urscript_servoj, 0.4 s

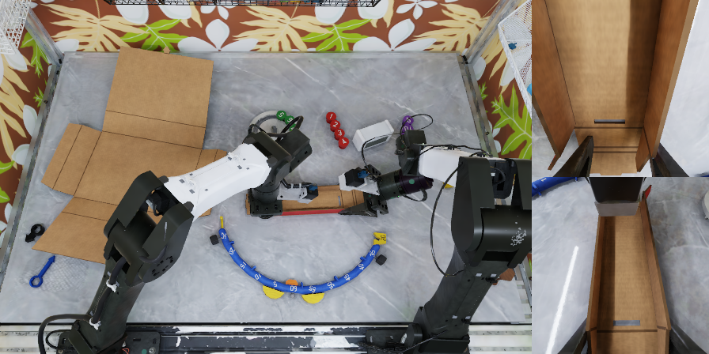R joints -3 117 63 -41 -52 -98, 319 -187 13, -3 79 -61, 100 4 0, 60. L joints -45 131 102 -63 -1 41, 301 -3 16, -1 2 -100, -100 -6 1, 45. Camera -4 -2 854, 41 -1 -91, -1 -100 0
servoj([-0.0489, 2.0356, 1.0921, -0.7215, -0.9069, -1.7182]) # right
rq_move(92) # right
servoj([-0.7934, 2.2809, 1.7836, -1.0942, -0.0143, 0.7090]) # left
rq_move(134) # left

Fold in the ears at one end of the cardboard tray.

servoj([-0.0487, 2.0467, 1.0952, -0.7130, -0.8623, -1.7298]) # right
rq_move(102) # right
servoj([-0.7984, 2.2723, 1.8020, -1.1026, -0.0084, 0.7042]) # left
rq_move(192) # left
